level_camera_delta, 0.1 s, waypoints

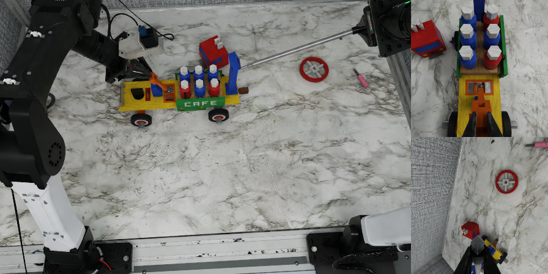R 307 493 434, -13 80 59, 34 59 -73, 14. L -145 622 419, 64 77 3, 7 -1 -100, 11. Camera 790, -1 93 38, 100 1 0

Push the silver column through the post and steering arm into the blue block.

R502483512508500498486 L500500500501500500489
